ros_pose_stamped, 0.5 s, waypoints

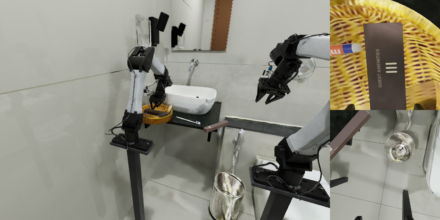R 228 -230 225, 37 22 -90, 17 -97 -17, 39. L 356 360 64, 3 33 -94, 99 -14 -1, 55. Camera -502 -73 429, 86 36 -38, 39 -92 0
right_pose: {position: {x: 0.2282, y: -0.2305, z: 0.2248}, orientation: {x: -0.973, y: -0.068, z: -0.197, w: 0.100}}
right_gripper: {position: 0.0392}
left_pose: {position: {x: 0.3556, y: 0.3599, z: 0.0638}, orientation: {x: -0.745, y: -0.646, z: -0.121, w: 0.114}}
left_gripper: {position: 0.0548}

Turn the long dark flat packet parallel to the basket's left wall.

right_pose: {position: {x: 0.2285, y: -0.2304, z: 0.2249}, orientation: {x: -0.973, y: -0.068, z: -0.197, w: 0.101}}
right_gripper: {position: 0.0399}
left_pose: {position: {x: 0.3567, y: 0.3670, z: 0.0254}, orientation: {x: -0.727, y: -0.665, z: -0.121, w: 0.118}}
left_gripper: {position: 0.0559}
